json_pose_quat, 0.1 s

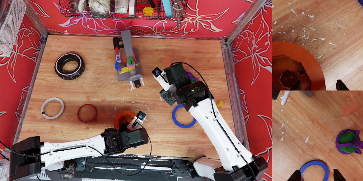R 313 -165 201, 43 8 -90, 67 -70 26, 46. L 157 -25 80, 45 -28 -85, -52 -85 1, 46. Camera 24 -38 890, 38 2 -93, 5 -100 -1
{"right": {"position": [0.313, -0.165, 0.201], "rotation": [0.049, 0.895, 0.385, 0.218], "gripper": 0.046}, "left": {"position": [0.157, -0.025, 0.080], "rotation": [0.077, 0.926, -0.258, 0.263], "gripper": 0.046}}

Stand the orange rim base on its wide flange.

{"right": {"gripper": 0.045}, "left": {"position": [0.161, -0.023, 0.066], "rotation": [0.076, 0.926, -0.267, 0.254], "gripper": 0.045}}
